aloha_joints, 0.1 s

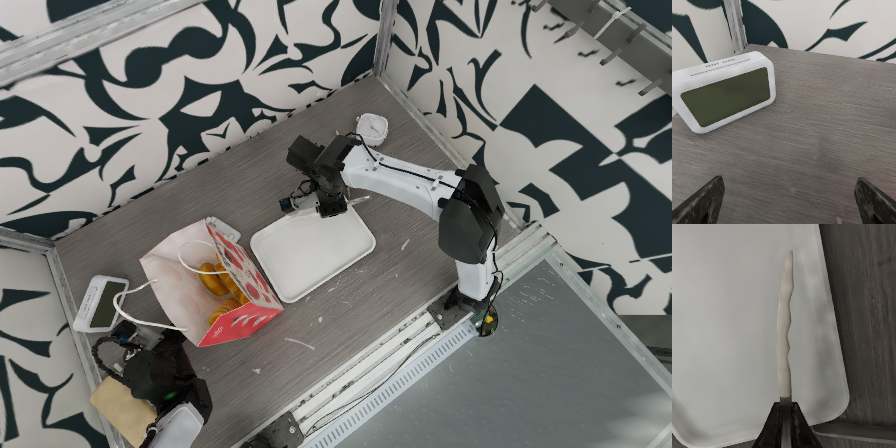R joints 23 119 99 -64 -6 -51, 388 -124 76, 6 14 -99, 96 -28 2, 8. L joints 5 91 20 48 -7 -5, 380 357 68, 90 19 -40, 22 -98 3, 92. Camera 149 -1 750, 26 -18 -95, -56 -83 0
[0.088, 1.592, 0.352, 0.834, -0.114, -0.079, 1.00, 0.399, 2.074, 1.735, -1.111, -0.111, -0.892, 0.09]

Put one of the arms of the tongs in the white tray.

[0.088, 1.592, 0.352, 0.834, -0.114, -0.079, 1.00, 0.478, 2.217, 1.916, -1.195, -0.116, -0.966, 0.03]
